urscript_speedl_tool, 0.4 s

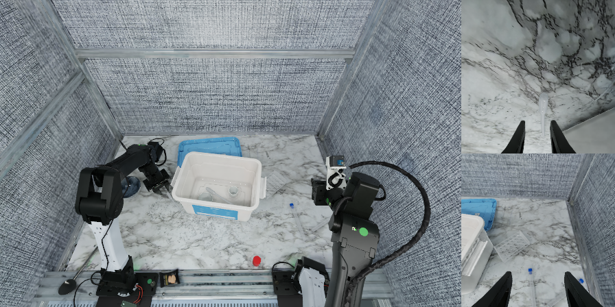R 291 571 365, 3 51 86, 100 -4 -1, 54. L -294 828 478, 15 98 -9, 79 -7 61, 28. Camera 877, 0 77 64, 100 0 0

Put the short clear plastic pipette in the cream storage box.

speedl(in_tool([0.000, 0.000, 0.000, 0.00, 0.00, 0.00]), a=5) # right
rq_move(105) # right
speedl(in_tool([-0.001, 0.002, 0.007, 0.00, 0.00, 0.00]), a=5) # left
rq_move(177) # left
